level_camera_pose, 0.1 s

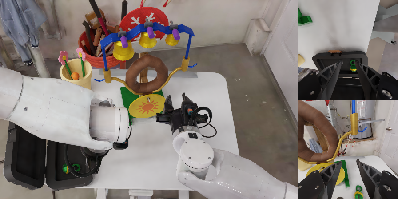R 107 710 492, -8 29 95, 99 9 5, 39. L -149 774 321, -26 96 10, 4 12 -99, 39. Camera 868, 3 83 56, 100 -3 0
R527678373492529595599509505039 L463694330474596510504512401039

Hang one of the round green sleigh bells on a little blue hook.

L457696329464593507500507400040
